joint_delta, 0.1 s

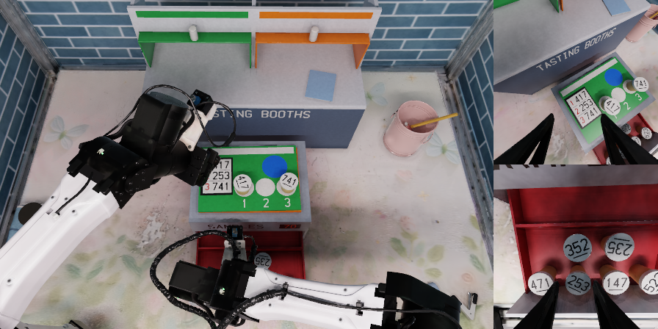R joints 74 107 75 -54 15 74, 136 27 63, 26 2 -96, 0 -100 -1, 48. L joints -31 88 82 -46 2 -1, 348 90 234, 51 -35 -78, -52 -85 4, 66. Camera 2 -4 867, 45 1 -89, 1 -100 -1

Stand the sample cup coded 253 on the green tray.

R500510488519500501499 L500500500500500500501
